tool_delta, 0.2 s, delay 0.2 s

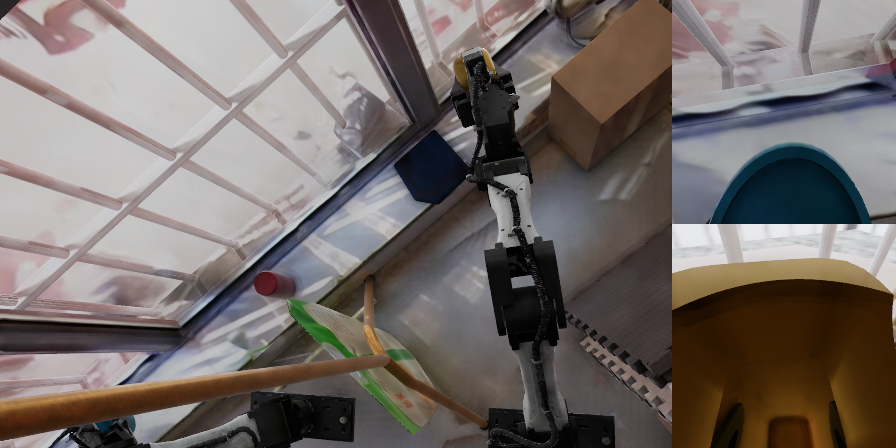R -77 1191 486, -24 37 90, 96 -1 26, 60. L -884 1336 -174, -33 79 52, 86 3 50, 54. Camera 1429, -27 95 18, 96 28 0

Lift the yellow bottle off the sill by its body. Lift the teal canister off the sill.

R507540522484509507482 L481494529500501495483
